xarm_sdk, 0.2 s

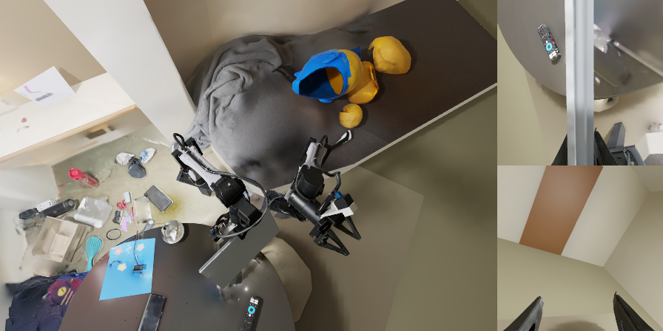R -173 -363 531, -48 -86 17, -74 50 45, 66. L -220 -70 242, -50 -21 -84, 44 78 -45, 20. Camera -290 -124 1223, 33 10 -94, 30 -95 0
right.set_servo_cartesian([-172.5, -363.2, 531.4, 69.4, -61.5, -10.8])
right.set_gripper_position(612)
left.set_servo_cartesian([-219.7, -69.7, 242.4, -151.6, -17.5, 141.3])
left.set_gripper_position(182)

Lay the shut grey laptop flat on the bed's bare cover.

right.set_servo_cartesian([-172.3, -363.3, 531.3, 69.3, -61.6, -10.7])
right.set_gripper_position(622)
left.set_servo_cartesian([-206.8, -29.3, 259.7, -150.7, -17.5, 140.5])
left.set_gripper_position(0)
